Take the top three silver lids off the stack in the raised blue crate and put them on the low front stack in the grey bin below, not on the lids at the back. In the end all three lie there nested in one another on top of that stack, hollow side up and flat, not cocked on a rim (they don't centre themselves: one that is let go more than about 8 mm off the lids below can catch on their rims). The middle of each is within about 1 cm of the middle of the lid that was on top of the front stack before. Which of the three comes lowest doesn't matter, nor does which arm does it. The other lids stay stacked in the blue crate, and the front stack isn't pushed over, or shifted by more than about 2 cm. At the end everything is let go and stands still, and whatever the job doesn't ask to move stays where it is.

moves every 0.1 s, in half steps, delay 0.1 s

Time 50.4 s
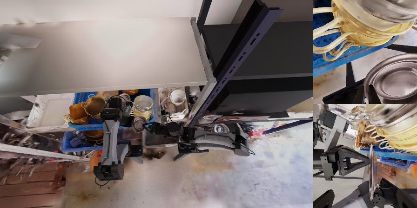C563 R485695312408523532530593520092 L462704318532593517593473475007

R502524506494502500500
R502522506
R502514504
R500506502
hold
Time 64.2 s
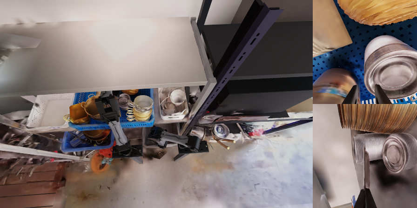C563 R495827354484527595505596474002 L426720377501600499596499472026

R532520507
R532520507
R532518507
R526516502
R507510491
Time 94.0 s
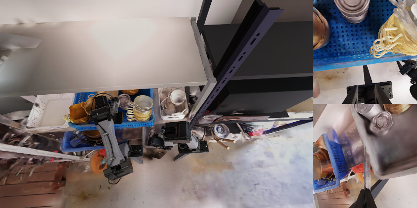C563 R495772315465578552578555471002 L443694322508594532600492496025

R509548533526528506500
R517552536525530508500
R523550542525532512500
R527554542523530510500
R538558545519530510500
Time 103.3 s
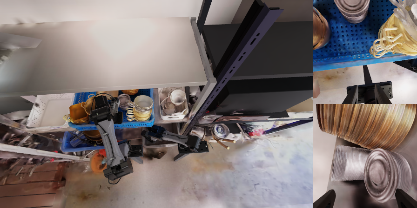C563 R493841366515531594530589466088 L443694322508594532600492496025

hold
hold
hold
hold
hold
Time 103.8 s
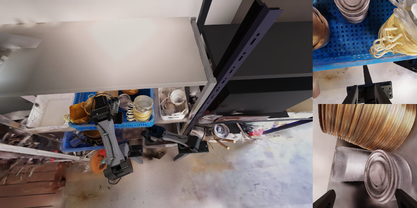C563 R493841366516531594530589466088 L443694322508594532600492496025

R499500490500498498500
R500500480500496498500
R498502480500494500500
R496504480500494502500
R486506481495486510500
R474510478493478517500
R458506474490470527500
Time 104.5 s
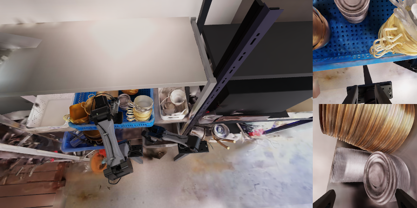C563 R494841366516531594531589466088 L443694322508594532600492496025

R436500477491462537500
R427474482499462542500
R421448488508464545500
R452428478515472541500
R474414470519478540500
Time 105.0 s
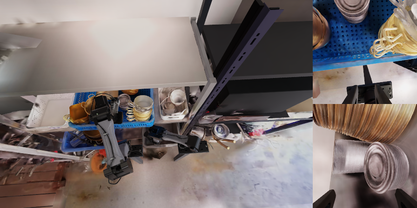C563 R492841364500533594524592468088 L443694322508594532600492496025

R491410459515484535500
R485406461513488533500
R468404471513492535500
R436404493515496539500
R426404500515498541500
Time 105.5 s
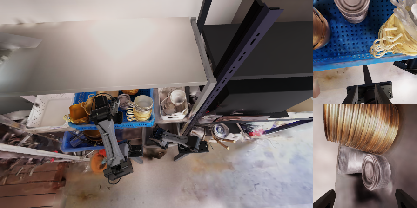C563 R506837353496531595526592471088 L443694322508594532600492496025

R430408496513498539500
R441416491511498533500
R449426490510498531500
R448430494510498531500
R446430496508498531500
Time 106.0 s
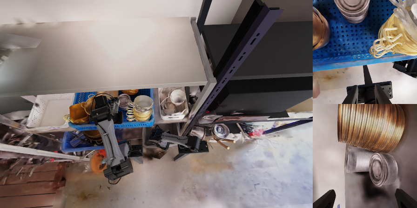C563 R506832351495528596522594474088 L443694322508594532600492496025

R440430497508498531500
R438432495508496531500
R438434495508496531500
R440438499508496529500
R440442503508496529500
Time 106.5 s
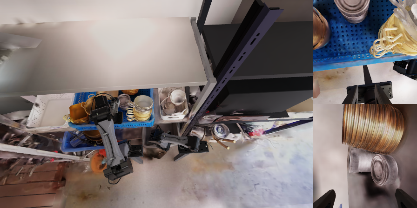C563 R508829349496527596521594475088 L443694322508594532600492496025

R435444505506496529500
R433446505506496529500
R435446505506496529500
R435446505506496527500
R439452507506496525500
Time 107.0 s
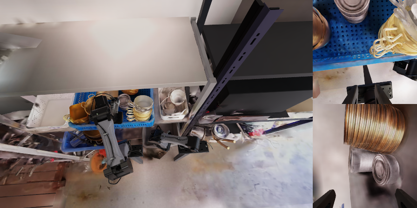C563 R507828349495526597519595476088 L443694322508594532600492496025

R453464506505498518500
R474480504501498512500
R492494501
R500502498
hold
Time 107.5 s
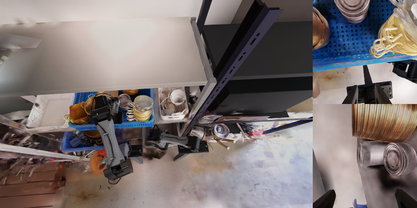C563 R500822350492522597509597478088 L443694322508594532600492496025

hold
hold
hold
hold
hold
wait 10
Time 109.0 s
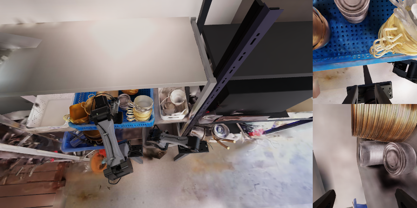C563 R500822349491523597509597478088 L443694322508594532600492496025

hold
hold
hold
hold
hold
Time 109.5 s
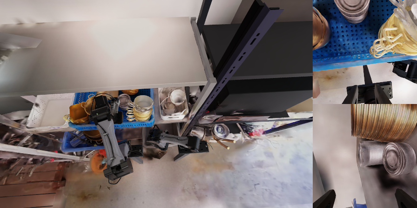C563 R500822349491523597509597478088 L443694322508594532600492496025

done
